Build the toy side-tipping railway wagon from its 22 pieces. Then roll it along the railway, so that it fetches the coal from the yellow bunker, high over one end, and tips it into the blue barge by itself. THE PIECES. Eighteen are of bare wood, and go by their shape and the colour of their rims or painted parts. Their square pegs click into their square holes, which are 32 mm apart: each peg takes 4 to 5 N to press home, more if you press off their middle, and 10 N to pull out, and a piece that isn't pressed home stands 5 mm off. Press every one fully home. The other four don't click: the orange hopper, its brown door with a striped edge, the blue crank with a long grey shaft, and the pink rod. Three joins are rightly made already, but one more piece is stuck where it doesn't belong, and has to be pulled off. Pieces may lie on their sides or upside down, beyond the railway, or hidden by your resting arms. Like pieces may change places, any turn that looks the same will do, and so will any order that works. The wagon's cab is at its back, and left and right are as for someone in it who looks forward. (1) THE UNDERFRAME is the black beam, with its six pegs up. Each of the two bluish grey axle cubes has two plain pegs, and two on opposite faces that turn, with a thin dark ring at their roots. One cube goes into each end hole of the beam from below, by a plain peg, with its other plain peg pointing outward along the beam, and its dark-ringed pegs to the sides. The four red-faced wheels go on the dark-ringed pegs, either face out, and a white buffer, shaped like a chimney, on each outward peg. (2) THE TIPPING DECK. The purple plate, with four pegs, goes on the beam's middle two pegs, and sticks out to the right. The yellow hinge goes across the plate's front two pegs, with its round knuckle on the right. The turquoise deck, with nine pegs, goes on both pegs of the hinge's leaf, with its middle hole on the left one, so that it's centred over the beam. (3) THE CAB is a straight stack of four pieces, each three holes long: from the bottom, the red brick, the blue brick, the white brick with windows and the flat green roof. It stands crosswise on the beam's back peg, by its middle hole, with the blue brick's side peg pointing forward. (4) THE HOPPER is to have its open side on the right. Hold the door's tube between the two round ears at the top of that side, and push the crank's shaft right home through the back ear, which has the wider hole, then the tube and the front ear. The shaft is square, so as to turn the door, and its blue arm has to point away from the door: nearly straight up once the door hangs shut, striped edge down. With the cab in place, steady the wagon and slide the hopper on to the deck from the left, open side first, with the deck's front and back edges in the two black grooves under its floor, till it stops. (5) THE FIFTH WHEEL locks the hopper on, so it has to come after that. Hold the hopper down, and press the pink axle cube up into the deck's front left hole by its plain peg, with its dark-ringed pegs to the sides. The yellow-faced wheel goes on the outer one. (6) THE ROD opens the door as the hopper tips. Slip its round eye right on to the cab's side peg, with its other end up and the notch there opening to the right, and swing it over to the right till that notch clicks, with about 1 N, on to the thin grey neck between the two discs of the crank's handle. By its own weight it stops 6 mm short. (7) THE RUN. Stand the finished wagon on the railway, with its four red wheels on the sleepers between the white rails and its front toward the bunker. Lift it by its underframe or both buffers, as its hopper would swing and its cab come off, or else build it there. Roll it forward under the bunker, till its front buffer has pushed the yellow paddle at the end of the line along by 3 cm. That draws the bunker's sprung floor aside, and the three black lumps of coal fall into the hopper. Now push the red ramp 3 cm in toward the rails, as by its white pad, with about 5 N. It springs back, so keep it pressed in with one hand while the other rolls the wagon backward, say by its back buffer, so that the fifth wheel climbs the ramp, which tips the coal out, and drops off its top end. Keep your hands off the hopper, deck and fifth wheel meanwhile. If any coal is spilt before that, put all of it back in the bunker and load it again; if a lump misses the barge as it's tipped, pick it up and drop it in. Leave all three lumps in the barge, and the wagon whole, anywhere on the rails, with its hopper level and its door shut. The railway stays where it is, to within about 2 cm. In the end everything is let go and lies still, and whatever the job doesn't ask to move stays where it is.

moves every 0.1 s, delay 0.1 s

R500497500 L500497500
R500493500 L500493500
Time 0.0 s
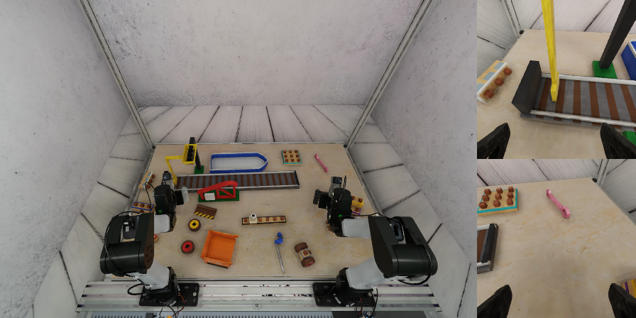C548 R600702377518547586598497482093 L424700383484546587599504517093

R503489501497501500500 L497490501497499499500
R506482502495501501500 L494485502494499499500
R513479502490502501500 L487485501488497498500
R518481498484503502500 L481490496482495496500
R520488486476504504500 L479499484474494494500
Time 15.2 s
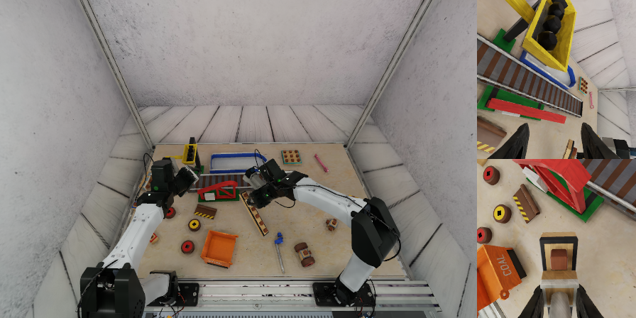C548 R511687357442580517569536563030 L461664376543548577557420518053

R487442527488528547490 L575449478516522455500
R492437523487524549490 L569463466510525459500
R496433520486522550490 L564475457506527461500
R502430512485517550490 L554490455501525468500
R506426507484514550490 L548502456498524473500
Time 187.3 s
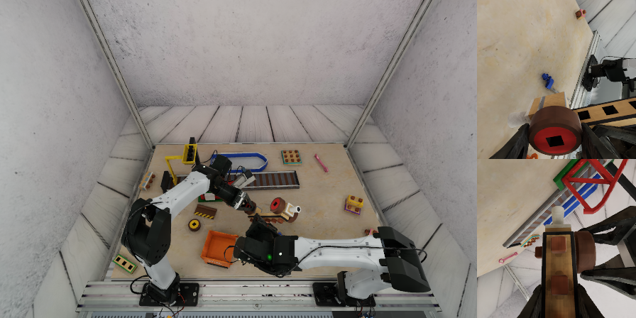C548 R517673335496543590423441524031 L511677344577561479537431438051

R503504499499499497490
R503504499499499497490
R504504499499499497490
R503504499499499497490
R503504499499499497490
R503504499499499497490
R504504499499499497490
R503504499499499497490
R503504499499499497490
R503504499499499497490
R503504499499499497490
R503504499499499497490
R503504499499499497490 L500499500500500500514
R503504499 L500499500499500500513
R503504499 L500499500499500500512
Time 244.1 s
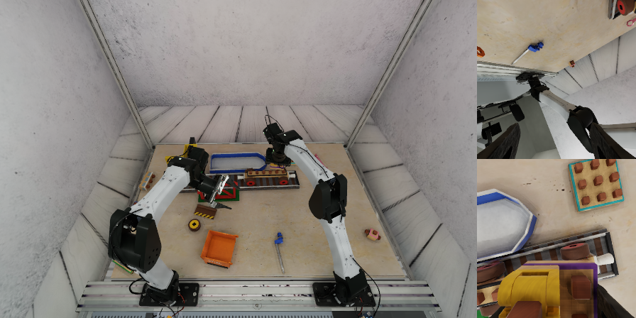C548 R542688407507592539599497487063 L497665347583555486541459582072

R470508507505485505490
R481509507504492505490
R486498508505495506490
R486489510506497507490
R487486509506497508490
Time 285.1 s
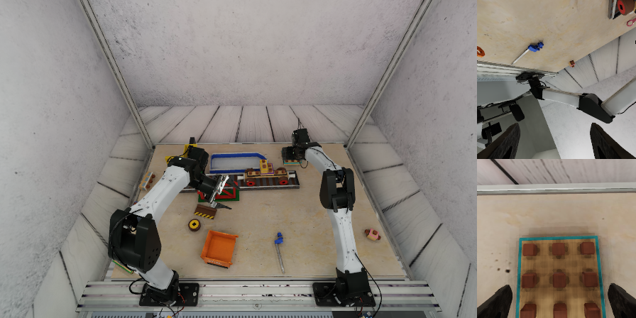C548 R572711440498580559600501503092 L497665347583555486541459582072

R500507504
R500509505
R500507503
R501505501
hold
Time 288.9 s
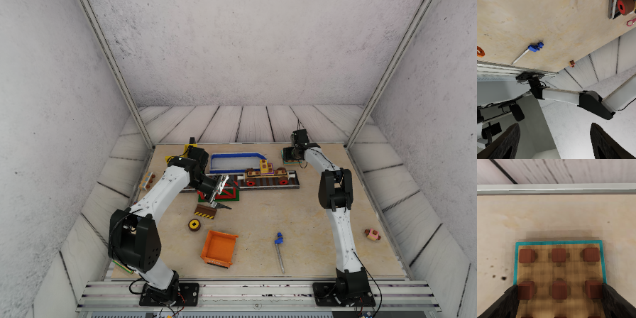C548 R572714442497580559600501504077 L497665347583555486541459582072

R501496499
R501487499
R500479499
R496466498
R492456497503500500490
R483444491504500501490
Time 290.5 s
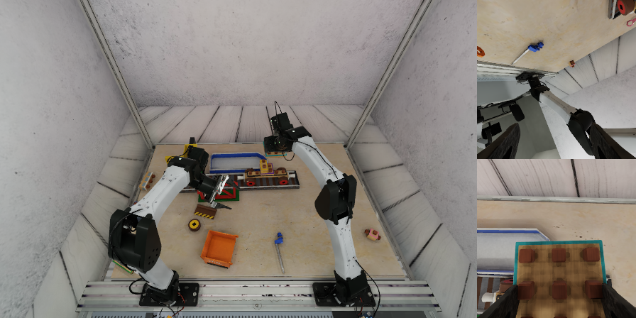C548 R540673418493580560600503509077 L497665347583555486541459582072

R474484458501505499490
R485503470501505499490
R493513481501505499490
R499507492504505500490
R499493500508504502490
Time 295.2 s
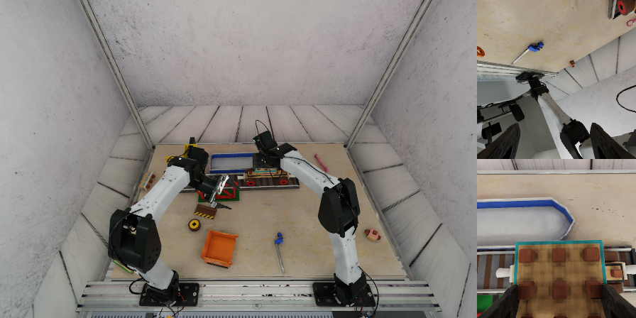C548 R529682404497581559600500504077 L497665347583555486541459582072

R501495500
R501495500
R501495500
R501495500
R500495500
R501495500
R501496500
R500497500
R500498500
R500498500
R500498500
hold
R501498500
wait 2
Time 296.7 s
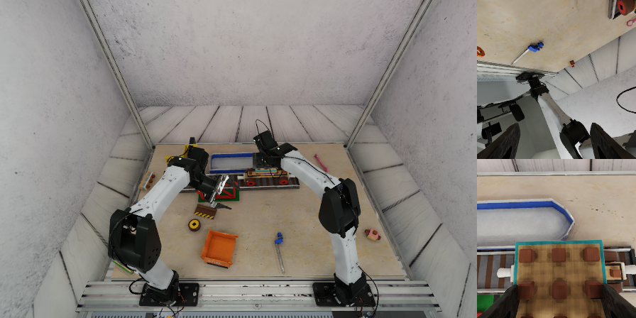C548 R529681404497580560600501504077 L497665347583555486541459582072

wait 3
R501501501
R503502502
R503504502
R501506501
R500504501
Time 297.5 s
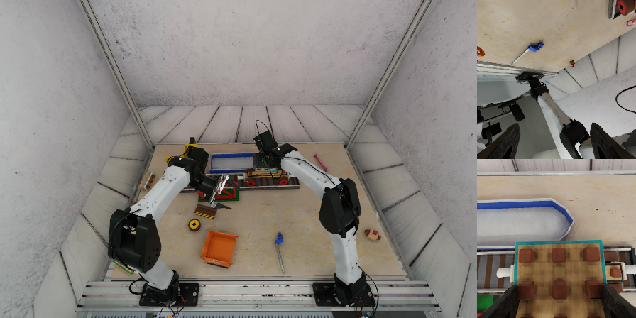C548 R530681403497580560600501504077 L497665347583555486541459582072

R500503501
hold
hold
R501504499
R501508498498499500490
R504522491493499497490
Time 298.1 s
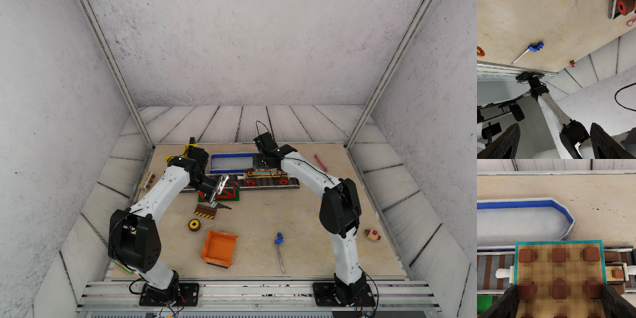C548 R529682404497580560600501504077 L497665347583555486541459582072

R507535484487499495490
R509547476482498493490
R512558469478498491490
R515567463474497489490
R517574458471497488490
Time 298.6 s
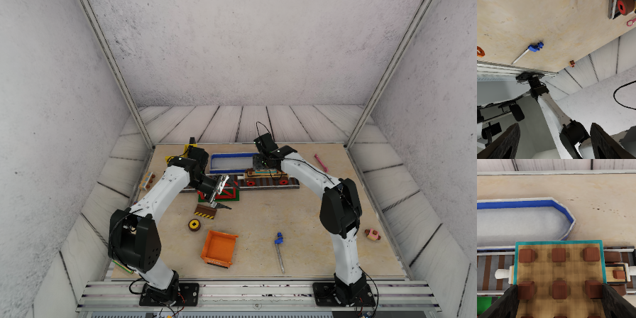C548 R529683404496580561600501504077 L497665347583555486541459582072

R523587447464497484490
R529600436458496481490
R528599436458497481490
R527599436458497482490
R527601433456498483490
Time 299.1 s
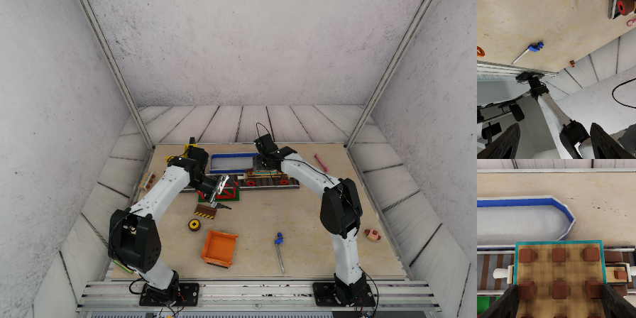C548 R530684403496580560600501505077 L497665347583555486541459582072

R527605429454498483490
R529605428453497482490
R531605426452497481490
R521577450466498486490
R511549474480499492490
R505522489491500497490
R499493505503501501490
R499494505
R499496503
R499497503
R499497503
R499497503
R499497503
R499497503
R499497503
R499497503
R499497503
R499497503
R499497503
R499498503
R499499503
R500500502
R500500502
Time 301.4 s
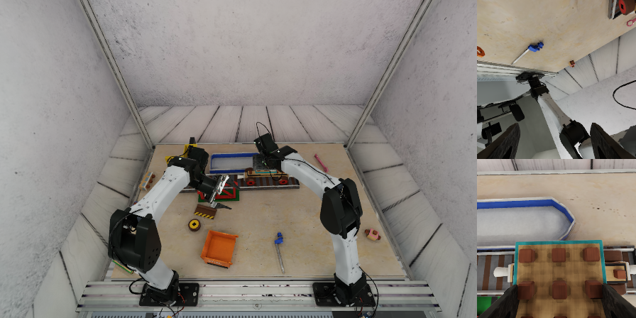C548 R530683403496580560600502504077 L497665347583555486541459582072

R499500502
R499500502
R499500502
R500500503
R500500503
R500500502
R499500502
R499500502
R499500502
R499500502500500500517
R500500503500500500517
R500500503500500500515
R501509499
R503516494496499498500
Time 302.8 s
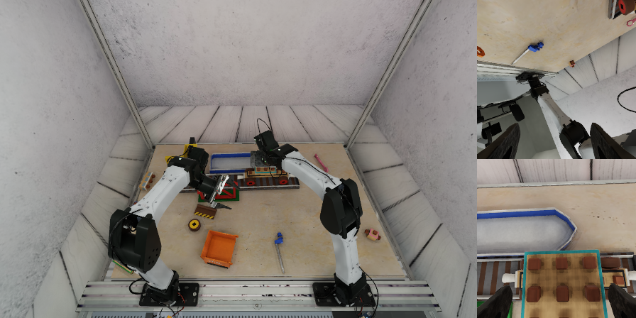C548 R529679406495577564600504504092 L497665347583555486541459582072

R503517494495499498500
R504518493495499498500
R504519492494499497500
R504519492494499497500
R504519492494499497500
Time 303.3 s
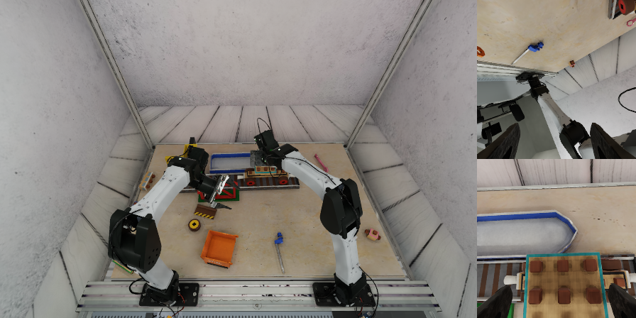C548 R528678406494576565600504504092 L497665347583555486541459582072

R504512487494499497500
R504505483494499497500
R504498479493499497500
R505491476493499497500
R504491479495499498500
R503496481495499498500
R503504484495499497500
R504511486494499497500
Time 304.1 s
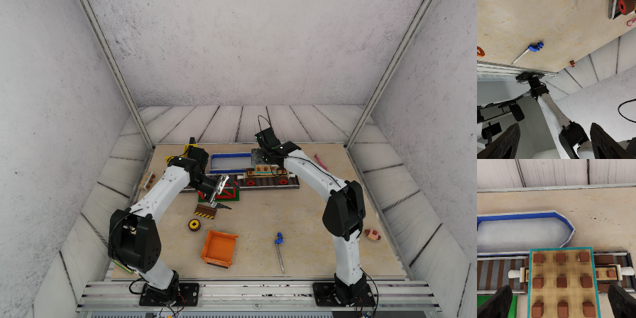C548 R529673403495576565600504503092 L497665347583555486541459582072

R503511487494499497500
R502511488494499497500
R502511487494499497500
R502511488494499497500
R502511488494499497500
R502511488494499498500
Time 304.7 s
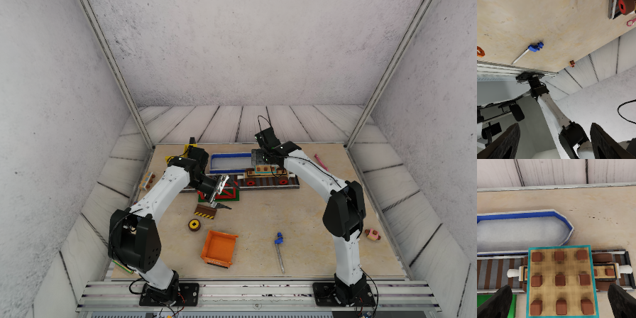C548 R529673403495576564600503503092 L497665347583555486541459582072

R501511489494498498500
R501512489494498498500
R501511489494498497500
R501511489494498497500
R501511489494498498500
R502513489494498497500
R502514488494498497500
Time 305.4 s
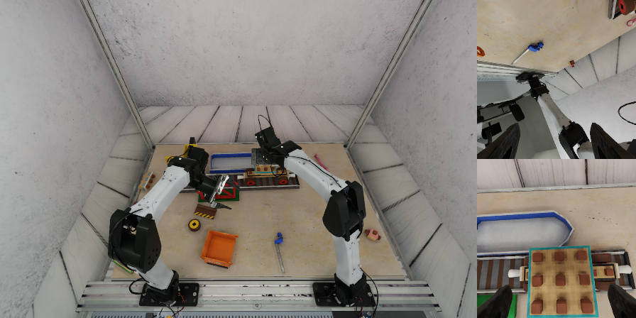C548 R529673403495576564600504503092 L497665347583555486541459582072

R502514488494498497500
R502514488494498497500
R502514488494498497500
R502514488494498497500
R502514489494498497500
R501511490495499498500
R500506493497499499500
R499504496
R500504496
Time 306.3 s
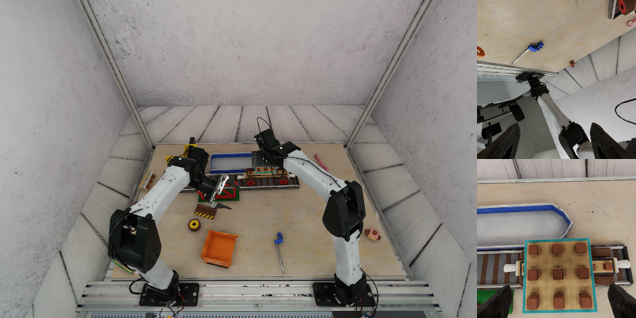C548 R530675401497579562600502503092 L497665347583555486541459582072

R500503497
R500503497
R500502497
R500502497
R500501496 L495494502504500501520
R500500495 L491488504508500502520
R500496494 L480474508519501505511
R500493492 L469460512529501507500
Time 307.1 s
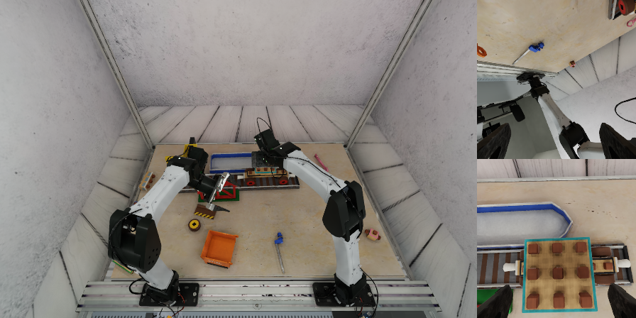C548 R530675401497579561600501503092 L496664347582556487541458581091

R500491492 L457460515537503512500
R500489493 L448467516540504516500
R500491496 L440492522537507523500
R500492498 L434512528533509529500
R499493499 L429525530529512533500
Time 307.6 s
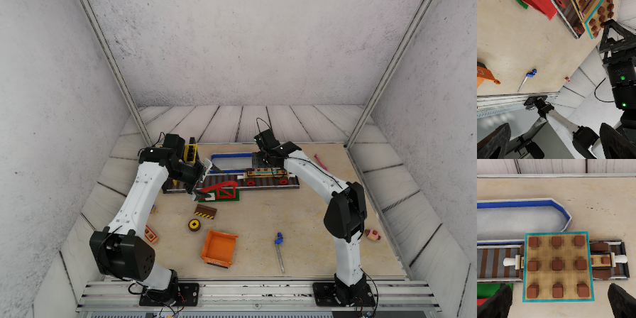C548 R530674399497580560600500504092 L478651355573567513549434557091

R499492500 L425531531526514535500
R499492500 L420532528522517537500
R499492500 L417530524519518538500
R498492500 L415526517515521539500
R499492500 L414524511512523539500
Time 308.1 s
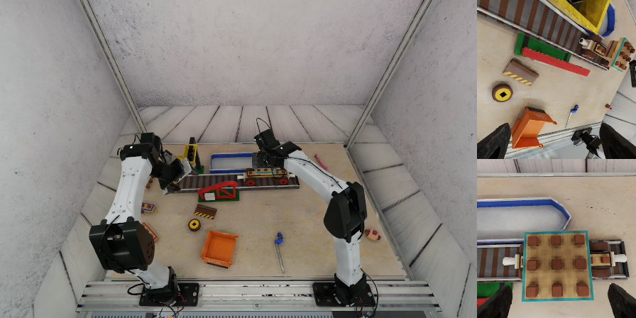C548 R530675398498580560600500504092 L449662365546585525579447532091

R499492500 L413523504507524538500
R499492500 L412523499503525537500
R498492500 L416528498497525533500
R499492500 L421532499493525529500
R498492500 L428544503490523523500
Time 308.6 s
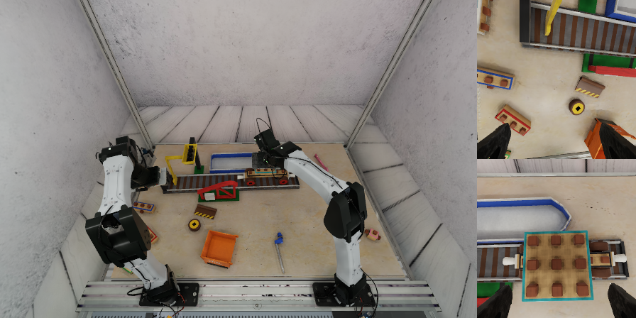C548 R530674398498580560600500504092 L418672365517596522598481509091

R498493500 L434552506488521519500
R499494500 L440555507488519515500
R499494500 L446554507489517512500
R499494500 L456540506493514510500
R499494500 L465528505496511508500
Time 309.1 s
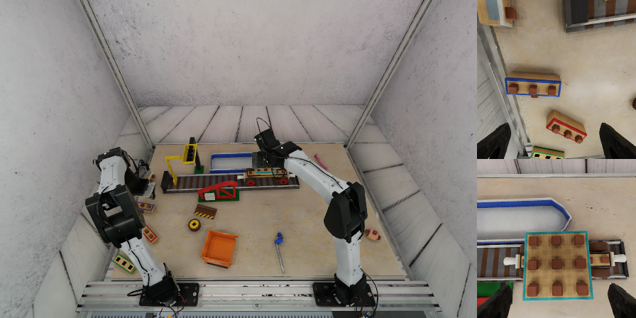C548 R530674398497580560600500504092 L397694364505600502599495489091

R499495500 L477513506499508507500
R499495501 L485505505500505505500
R499495501 L489501505501503504500
R499495501 L491501505500502503500
R499496500 L491502504500501503500
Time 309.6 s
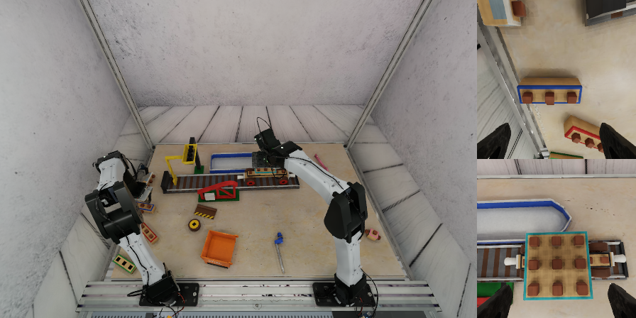C548 R530673398497580560600500504092 L392699365502600499598498482091

R499497500 L492502503
R499497500 L493503502
R499497500 L493503502
R499497500 L493503502
R499497500 L493503502
R499497500 L493503502
R499497500 L494503502
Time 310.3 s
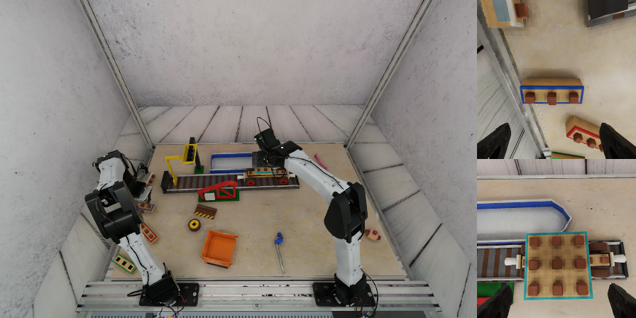C548 R530673398497580560600501504092 L391698365501600500598499481091

R499498500 L495502502
R499498500 L497500501
L498499501
hold
hold
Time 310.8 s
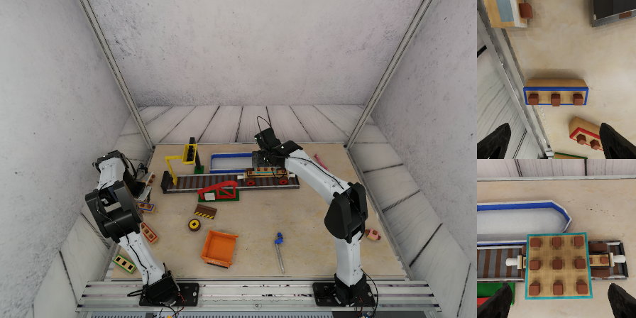C548 R530672398497579561600501504092 L390699366499600499598501481091

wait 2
L499510500
L499517499
L500521498
L501523497
L501521497
L501518497
L501516497
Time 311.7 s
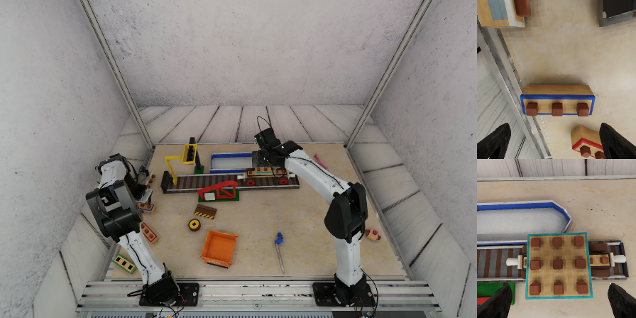C548 R530672398497579561600501504092 L389704366499600500598501481091

L501513497
L502513497
L502514496
L503515495
L503512494
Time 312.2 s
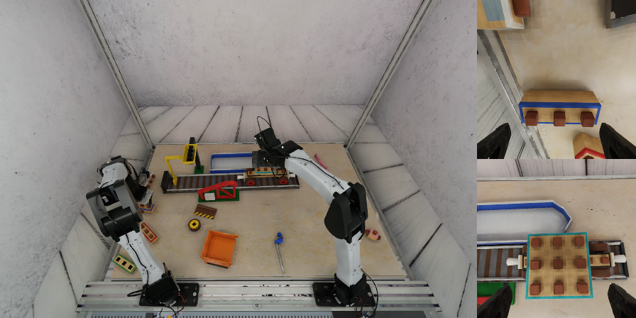C548 R530672398497579561600501504092 L389708366498600500598502481091

L503509495
L503507495
L503506495
L503506495
L504506494
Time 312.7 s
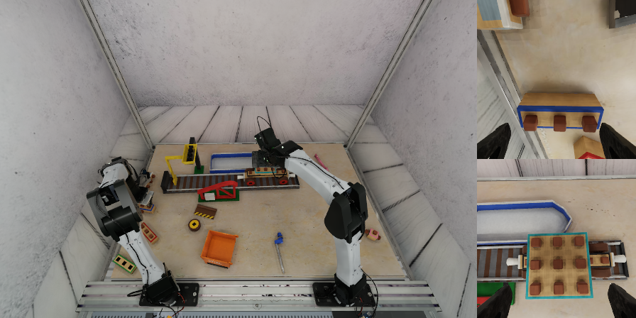C548 R530672398497579561600501504092 L389709366498600501598502481091

L504506494
L503506494
L504506494
L504506494
L504506494
L504506494
L504506494498500498500
L503505495
L502503497
L501502498
L502502498
L502502499
L502502499
L502502499
L502502499
L502502499
L502502499
L502502499
L501501499
hold
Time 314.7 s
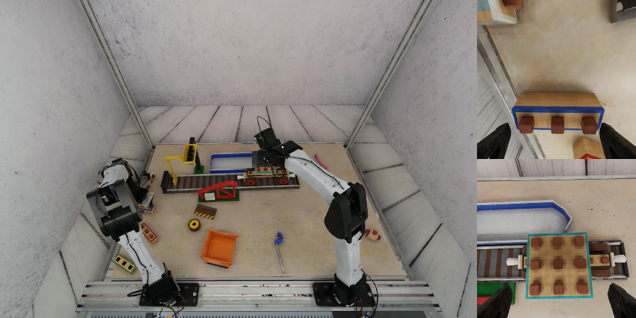C548 R530672398497579561600501504092 L389710365499600499598501481091

hold
hold
L501500500500499500460
L501500500500500500460
L501500500500500500460
L501500500500500500460
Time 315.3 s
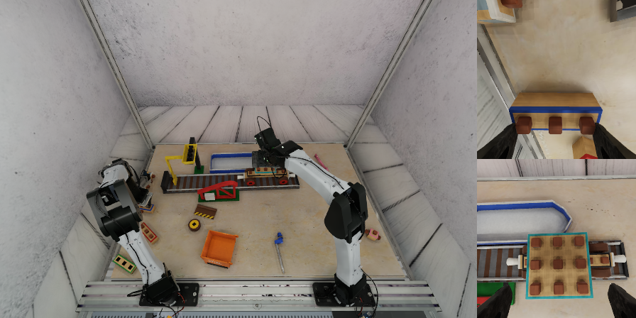C548 R530672398497579561600501504092 L389710365499600499598500481077

L501500500500500500460
hold
L501497500
L501494500
L501486500
L501477500
L503464496501501501490
L504452493503503502490
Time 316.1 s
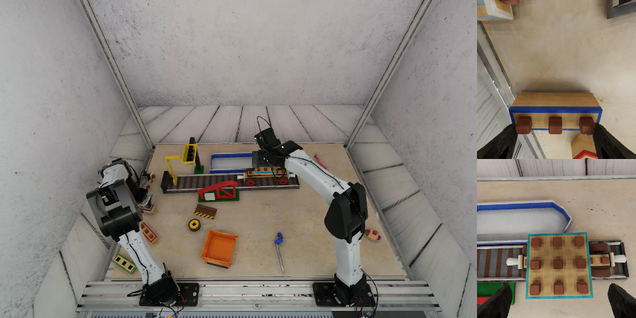C548 R530672398497579561600501504092 L389709365500600498598499481077

L511444477504510503490
L516435464506515504490
L523442447505523504490
L529456435503529503490
L530483438499532501490
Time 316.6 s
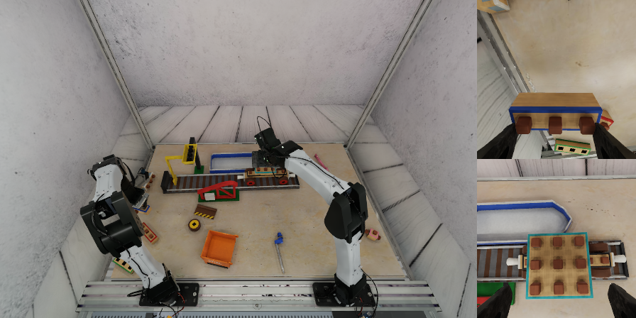C548 R530672398497579561600501504092 L394692353497600503594504467077

L526500446497532500490
L517510466497526499490
L510512480498520499490
L503505494500513500490
L500498500503508502490
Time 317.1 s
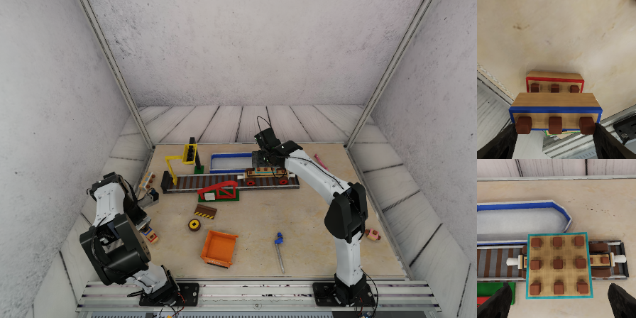C548 R530672398497579561600501504092 L403694335501600497580497439077

L498494503503504502490
L499494502503502502490
L500493501503501502490
L500493501503501502490
L500493500
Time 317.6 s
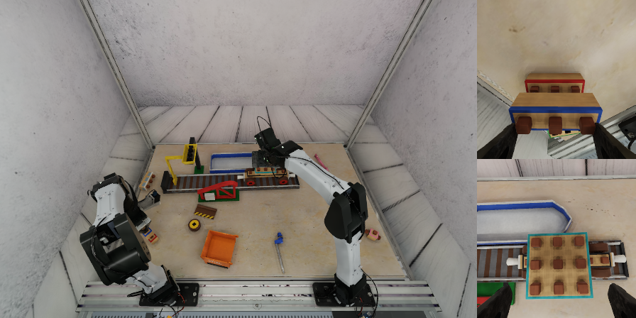C548 R530672398497579561600501504092 L403695335501600497577498436077

L500493500
L500493500
L500493500
L500493500
L500493500
L500494500
L500496500
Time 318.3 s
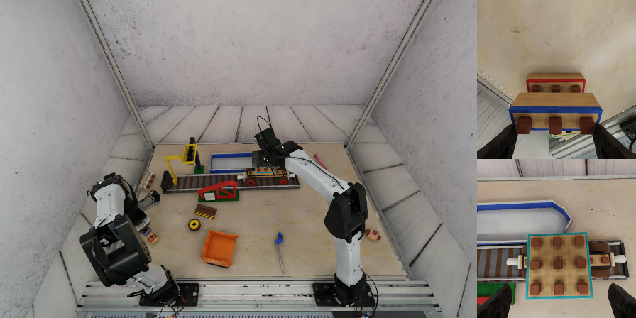C548 R530672398497579561600501504092 L403694335500600499576500435077

hold
hold
hold
L501504500
L501507500
L501508501
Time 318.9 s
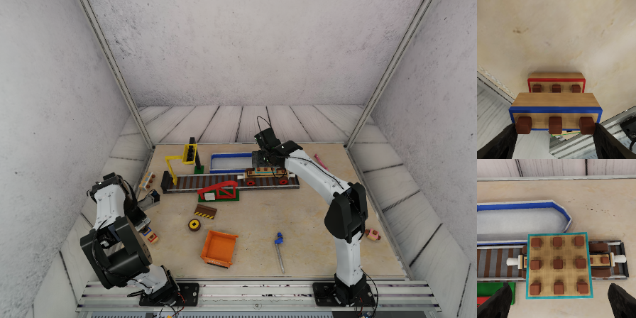C548 R530672398497579561600501504092 L403694335499600500576500435077

L500508502
L499508503
L500507503
L500506503
L500506503
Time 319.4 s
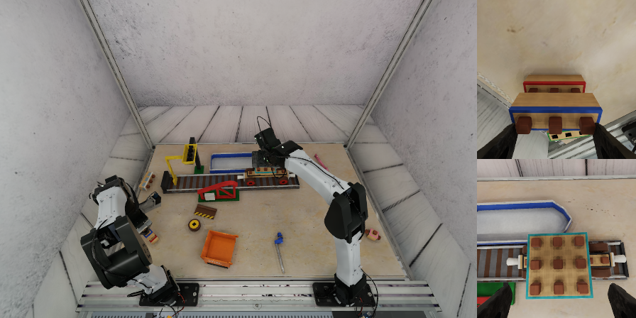C548 R530672398497579561600501504092 L403697334499600500576500435077

L500505503
L500504503
L500502503
L501502502
L501502502
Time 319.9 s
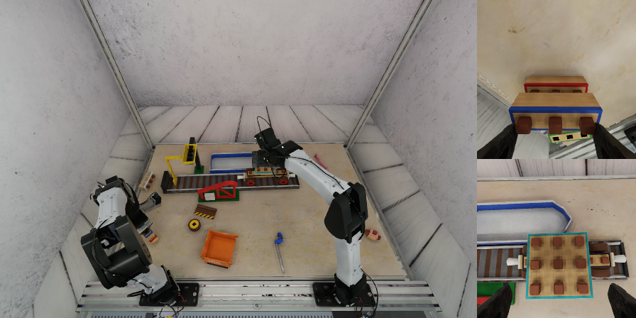C548 R530672398497579561600501504092 L403698335499600500576501435077

L501502502
L501502502
L501502501
L501502502
L501502501
L501502501
L501502501
L501502501
L501502501
L500502501
L500502500
L500502500
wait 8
L500502500
L501504500
L501506500
L500507501
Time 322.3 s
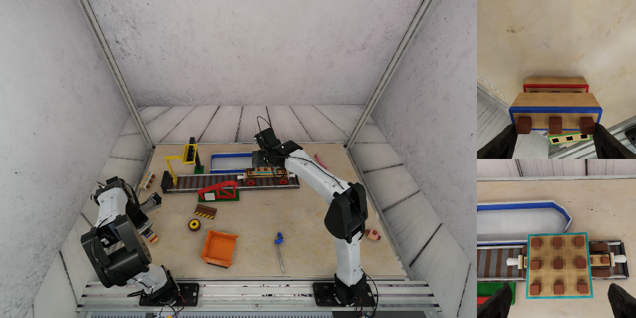C548 R530672398497579561600501504092 L403699335499600500576500435077

L500504502
L500503502
L500503501
L500503501
L500503501
L500503501
L500503501
L500503501
L499503504
L498502506502500500490
L498502508
L497502510503500500490
L497503512504500500490
L497503512504500500490
L497503512504500500490
L497503512504500500490
L497503511504500500490
L497503512504500500490
L497503512504500500490
L497503511504500500490
L497503511504500500490
L496502513505500501490
L496501514505500501490
L495501517506500501490
L494501520508501501490
L493500522509501502490
L495499518507501502490
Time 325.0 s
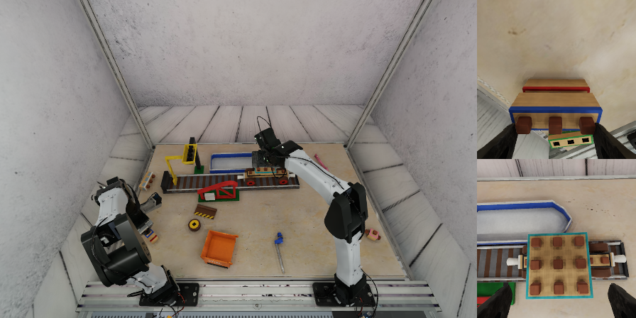C548 R530672398497579561600501504092 L402700336499600502577502436077

L497497512506501501490
L499497509504501500490
L500497507503501500490
L500497506
L500497506
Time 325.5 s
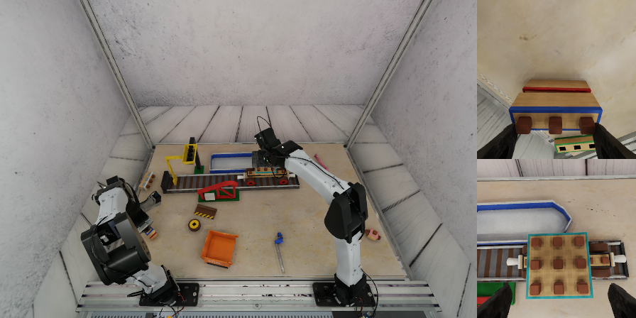C548 R530672398497579561600501504092 L401701339498600505577505436077

L500497506
L500497506
L500497506
L500497506
L500497505
L500497505
L500497505
L500497505
L500497505
L499497504
L499498503
L498499501
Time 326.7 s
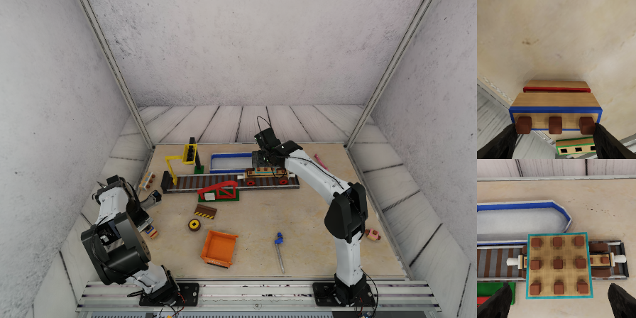C548 R530672398497579561600501504092 L402700340499600507576505436077

L499499500
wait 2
L499497501495500500490
L500495502490499500490
L500496501491499500490
L500498494493498501490
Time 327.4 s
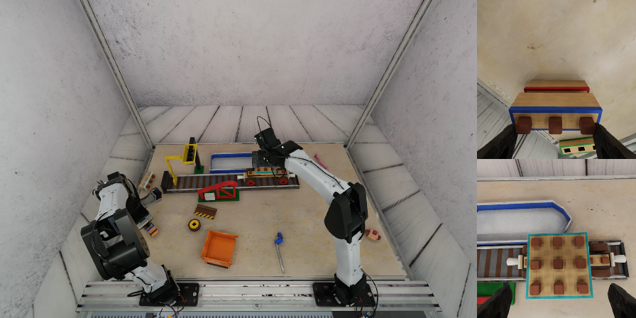C548 R530672398496579561600501504092 L401699343499600505576504435077

L500500487494498500490
L499500487494498501490
L499500489495498501490
L498500490496498501490
L498500491496499501490
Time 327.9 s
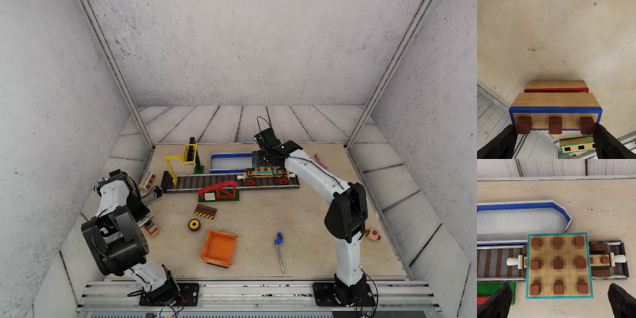C548 R530672398496579561600501504092 L402699343499600503576502435077

L498500491496499501490
L498500491496499501490
L498500491496499501490
L498500491496499501490
L498500492497499501490
L499500494
L499500497
